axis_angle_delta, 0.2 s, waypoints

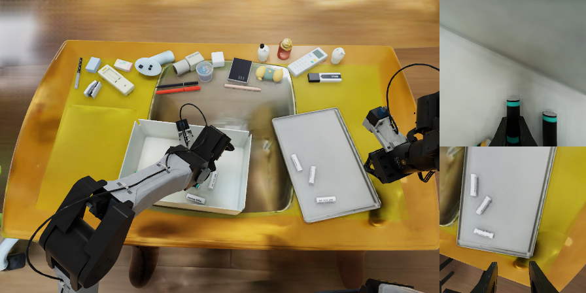R 288 -345 165, 28 10 -95, 33 -94 -1, 35. L 387 79 19, 50 13 -85, 26 -97 1, 13. Camera 36 21 818, 44 -3 -90, -6 -100 0

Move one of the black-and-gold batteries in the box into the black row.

right position: 0.0 0.0 0.0; rotation: -0.34 0.50 -0.79 0.1; gripper: 3.6
left position: 0.5 -0.2 2.6; rotation: -0.48 -0.83 0.27 3.1; gripper: 0.0
